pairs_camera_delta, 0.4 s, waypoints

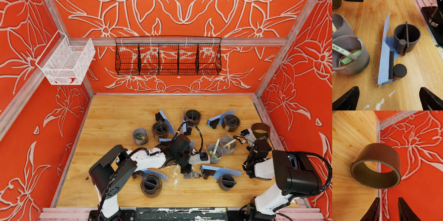R 505 152 930, 60 -43 68, 44 -53 -73, 27. L 158 269 842, 78 45 43, -10 78 -62, 87. Camera 894, 0 -64 -77

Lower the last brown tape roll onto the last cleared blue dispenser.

R: position x=+7 y=-14 z=-7 rotation rx=+6.6 ry=+1.4 rz=+1.7 grip=-1 | L: position x=+6 y=+9 z=+3 rotation rx=-1.2 ry=+1.0 rz=+1.5 grip=+1
